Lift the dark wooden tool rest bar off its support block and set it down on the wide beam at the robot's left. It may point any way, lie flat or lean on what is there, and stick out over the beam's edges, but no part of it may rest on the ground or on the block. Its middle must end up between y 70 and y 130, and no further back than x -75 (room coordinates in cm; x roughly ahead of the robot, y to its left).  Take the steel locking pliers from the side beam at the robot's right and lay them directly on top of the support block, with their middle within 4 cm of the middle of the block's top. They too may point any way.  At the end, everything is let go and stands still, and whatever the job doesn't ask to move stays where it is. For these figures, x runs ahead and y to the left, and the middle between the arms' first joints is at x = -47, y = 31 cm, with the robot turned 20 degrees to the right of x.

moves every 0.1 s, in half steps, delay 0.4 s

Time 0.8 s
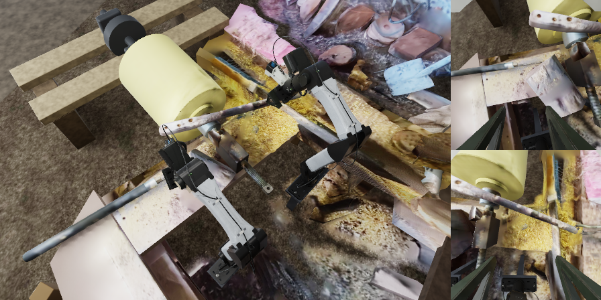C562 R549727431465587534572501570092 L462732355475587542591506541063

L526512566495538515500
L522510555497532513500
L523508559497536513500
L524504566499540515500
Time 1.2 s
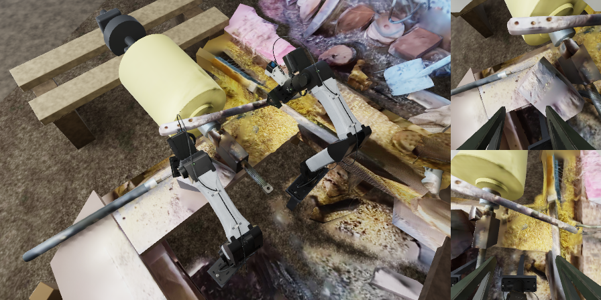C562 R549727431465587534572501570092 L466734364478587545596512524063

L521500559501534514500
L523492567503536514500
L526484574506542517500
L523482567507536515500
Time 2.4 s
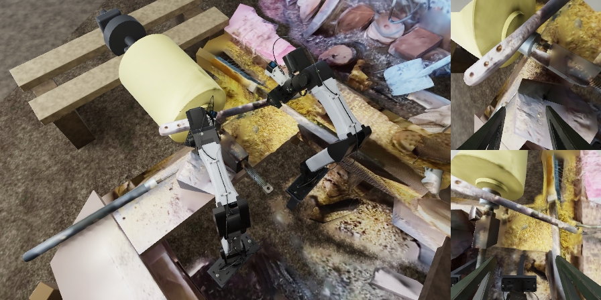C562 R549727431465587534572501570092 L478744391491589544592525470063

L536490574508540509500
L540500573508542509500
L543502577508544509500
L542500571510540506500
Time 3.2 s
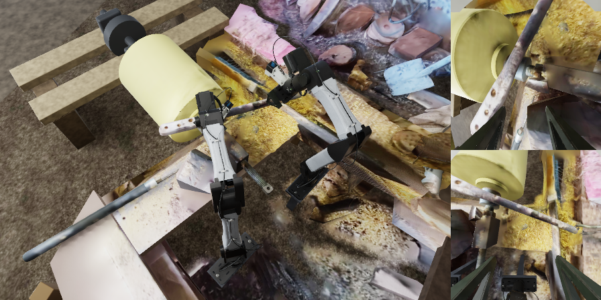C562 R549727431465587534572501570092 L488750412500589545572531438063

L547516574513542505500
L546514570515540503500
L536502552513530501500
L534498544513526501500
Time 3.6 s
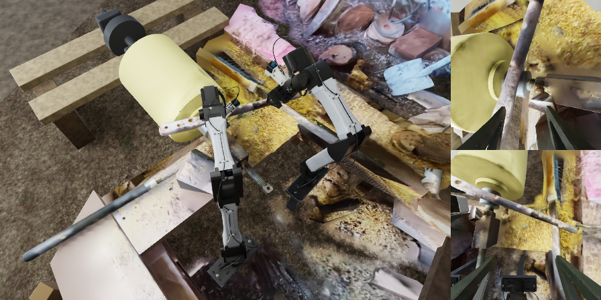C562 R549727431465587534572501570092 L493755422505589545558534426063

L532494542515524501500
L532498542512522499500
L529500539512522499500
L526498533510518498500
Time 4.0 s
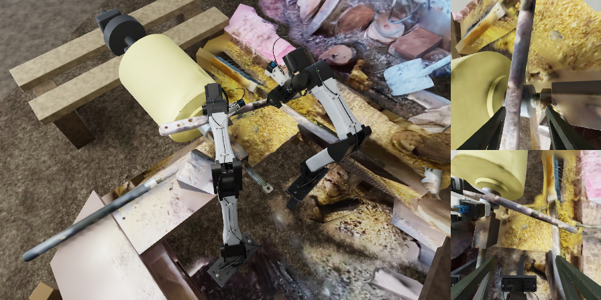C562 R549727431465587534572501570092 L497760429510589545547536419063

L525494529510516498500
L525492529512516497500
L526494527510516498500
L525494529510514498500
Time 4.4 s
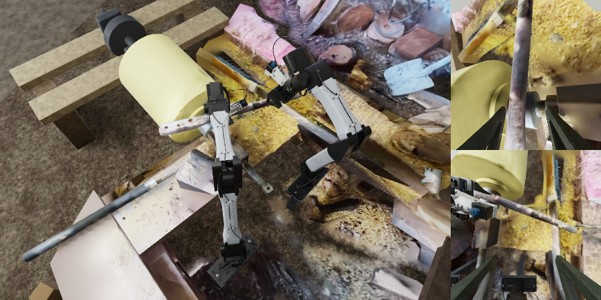C562 R549727431465587534572501570092 L499763433512588546540538416063

L524492526510512498500
L520490518508510498500
L518486517507508496500
L518486517507508496500
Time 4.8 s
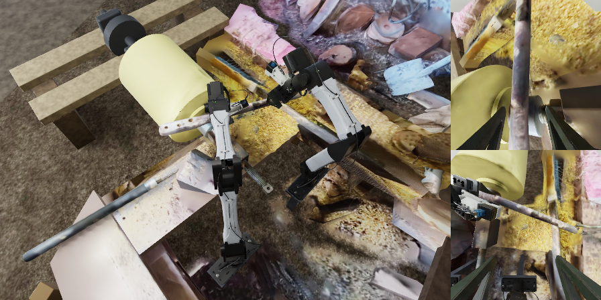C562 R549727431465587534572501570092 L500764436514587547536540415063

L517488513507508496500
L517490511505506497500
L516490509505506497500
L516490509505506497500
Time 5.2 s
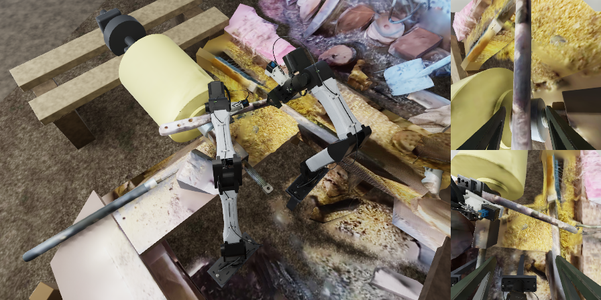C562 R549727431465587534572501570092 L501764437515587547534541415063

L516490509505506497500
L516490509505506497500
L516490509505506497500
L514490509505506497500
L510490508
L504492507
L501492506
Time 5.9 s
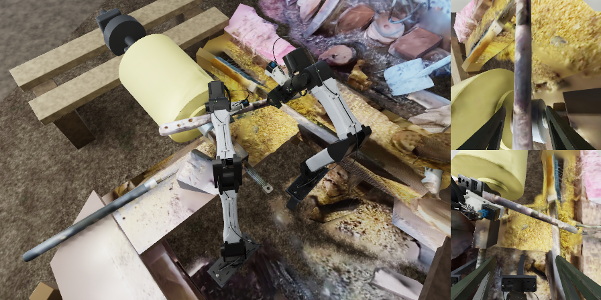C562 R549727431465587534572501570092 L502764437516587548533541415063

L499494506
L499494506
L499494506
L499494506
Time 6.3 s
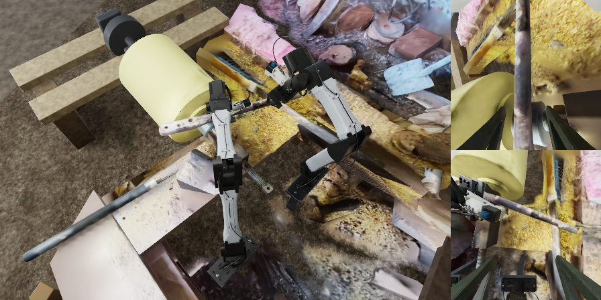C562 R549727431465587534572501570092 L503764437517586548532541415063

L499494506
L499496504
L499498504
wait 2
L503514516
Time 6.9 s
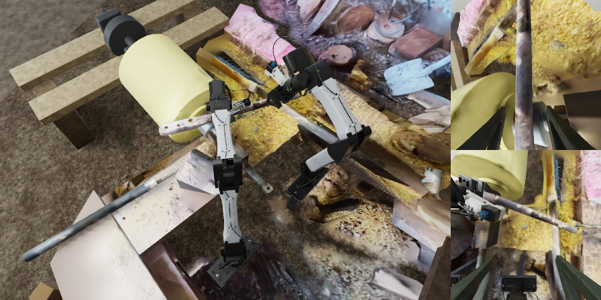C562 R549727431465587534572501570092 L503763438518586549532542415063

L506528527504502501500
L509542531
L511546524500504502500
L510546518
L506536511
L503528512
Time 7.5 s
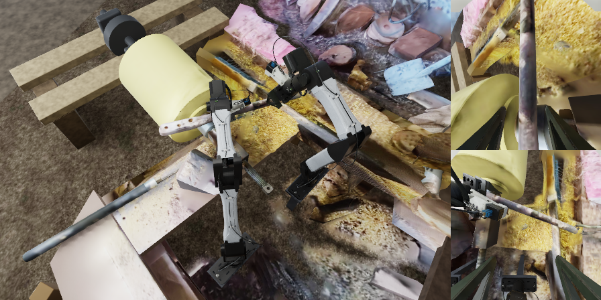C562 R549727431465587534572501570092 L504765442518584552531545416063

L501514512
L501510514
L503512514
L503512514
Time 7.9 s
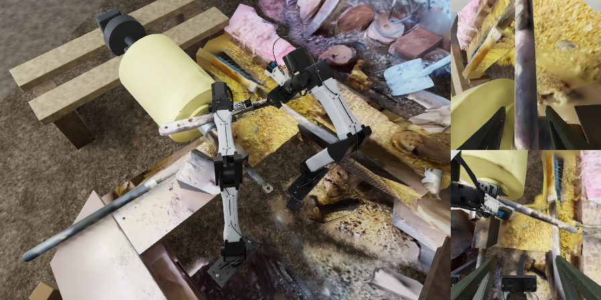C562 R549727431465587534572501570092 L505772444518585549530543415063

L503514514
L501510512
L500506508
L497502505
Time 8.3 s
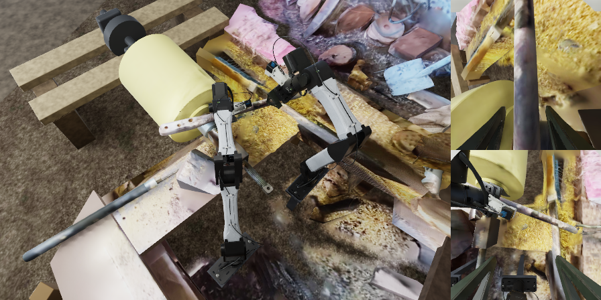C562 R549727431465587534572501570092 L506774446519585550529544415063

L497498505
hold
hold
hold
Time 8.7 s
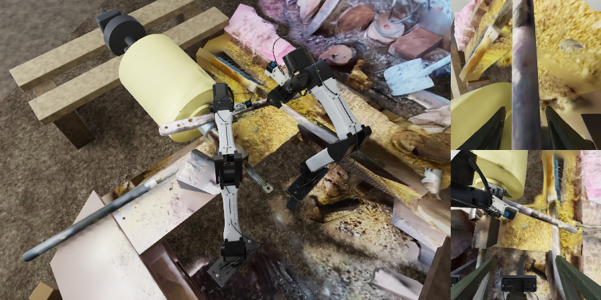C562 R549727431465587534572501570092 L506776447519585550529544415063

hold
hold
hold
hold
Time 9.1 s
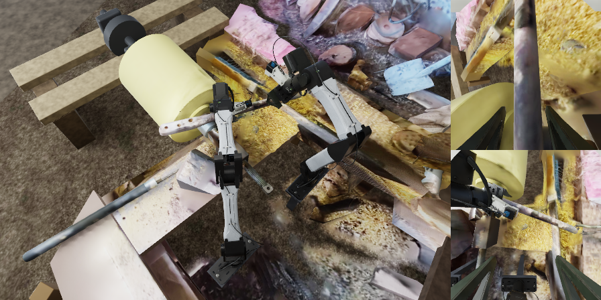C562 R549727431465587534572501570092 L506775447519584550529544415063

hold
hold
hold
hold
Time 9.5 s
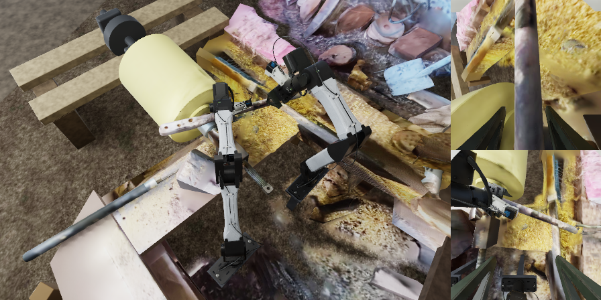C562 R549727431465587534572501570092 L506775447518584551529544415063

L500500500500498500460
L500500500500500500460
L502502500500500500460
L500498500500500500466
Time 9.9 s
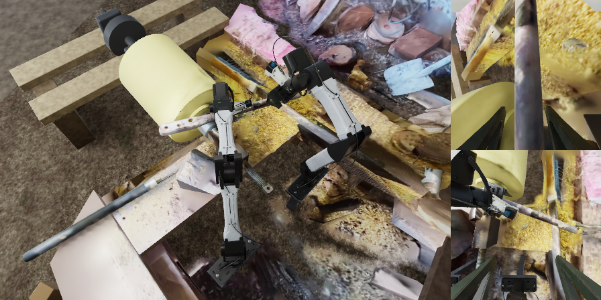C562 R549727431465587534572501570092 L506775447518584551529545415063

L500498500500500500466
L500498500500500500466
L498470492501498496490
L497440486505496493490
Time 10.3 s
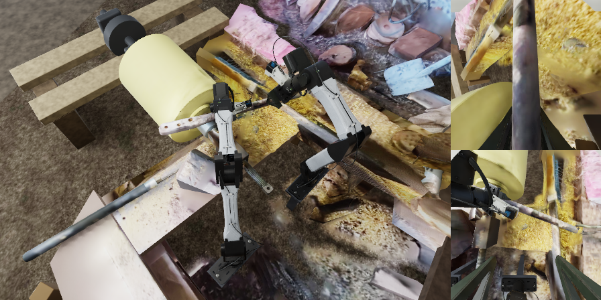C562 R549727431465587534572501570092 L506776447518585550529544415035

L490402473508492488490
L482366465513490485490
L475332450519484482490
L476336464525486484490
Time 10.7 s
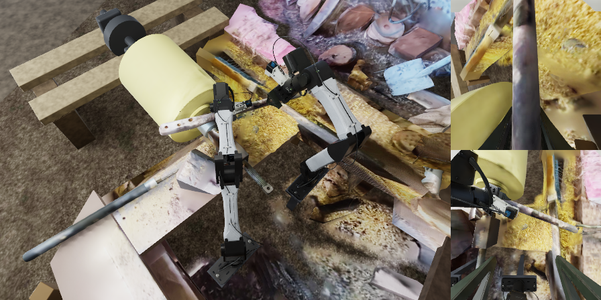C562 R549727431465587534572501570092 L506776446518585549531542415035

L479348478528490488490
L477340468530486485490
L473334449529482482490
L476348454527484484490
